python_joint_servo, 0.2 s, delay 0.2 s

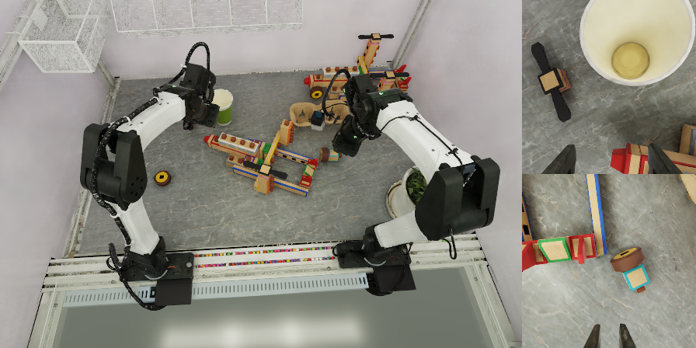R joints 11 81 66 -61 -6 -47, 280 -227 147, 20 17 -97, 85 -51 9, 15. L joints -20 105 82 -37 -8 -1, 438 165 125, 50 -3 -87, -26 -96 -12, 53. Camera -163 7 844, 47 -1 -88, -6 -100 -2
right.servo_j([0.200, 1.415, 1.159, -1.072, -0.112, -0.828])
right.gripper.move(0.015)
left.servo_j([-0.352, 1.840, 1.426, -0.638, -0.140, -0.022])
left.gripper.move(0.053)

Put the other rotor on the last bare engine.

right.gripper.move(0.014)
left.servo_j([-0.280, 1.811, 1.218, -0.288, -0.251, -0.226])
left.gripper.move(0.054)
